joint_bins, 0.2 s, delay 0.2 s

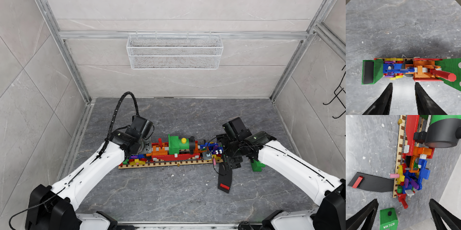R joints 29 79 60 -46 1 -76, 284 -151 150, 37 19 -91, 89 21 40, 93. L joints -28 76 61 -47 -14 -30, 305 192 174, 51 0 -86, 8 -100 5, 41. Camera -120 65 888, 64 -1 -77, 0 -100 1

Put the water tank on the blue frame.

119 133 130 123 132 124 255 128 127 128 128 128 128 114
